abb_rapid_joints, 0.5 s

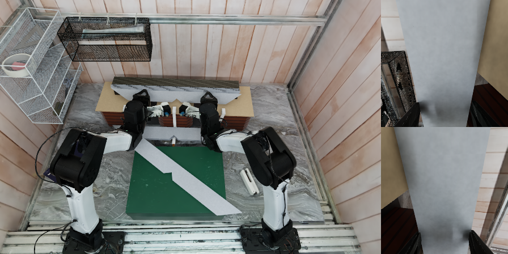R joints 31 116 65 39 33 -83, 517 -108 160, 98 -6 -18, 18 -2 98, 59. L joints -20 113 60 42 -16 86, 532 155 160, 98 -8 -18, -18 2 -98, 59. Camera -123 -11 898, 56 -2 -83, -2 -100 1
T_ROB_R: MoveAbsJ [31.3,116.5,65.1,39.2,33.2,-82.9], vmax, fine, tool0;
T_ROB_R: g_MoveTo 58.6;
T_ROB_L: MoveAbsJ [-19.8,113.1,59.8,42.1,-15.7,86.4], vmax, fine, tool0;
T_ROB_L: g_MoveTo 58.6;

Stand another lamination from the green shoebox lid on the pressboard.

T_ROB_R: MoveAbsJ [31.2,118.0,65.2,43.0,32.9,-85.3], vmax, fine, tool0;
T_ROB_R: g_MoveTo 48.4;
T_ROB_L: MoveAbsJ [-19.7,114.2,59.9,44.2,-16.7,87.0], vmax, fine, tool0;
T_ROB_L: g_MoveTo 48.6;
